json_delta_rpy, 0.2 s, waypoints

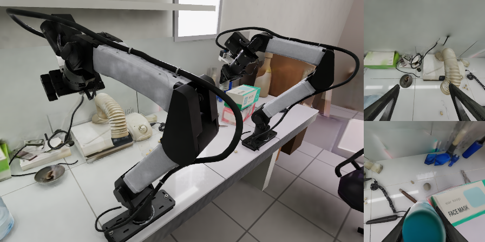R 222 -296 231, 62 -13 -78, -19 -98 2, 41. L 270 348 313, 84 -3 -55, -1 -100 3, 92. Camera -350 476 519, 66 -58 -48, -65 -76 2

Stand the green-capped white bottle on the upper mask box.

{"right": {"position": {"x": -3.8, "y": -22.6, "z": 3.3}, "rotation": {"roll": 0.6, "pitch": -0.1, "yaw": 4.4}, "grip": 0.37}, "left": {"position": {"x": 0.0, "y": 0.0, "z": 0.1}}}
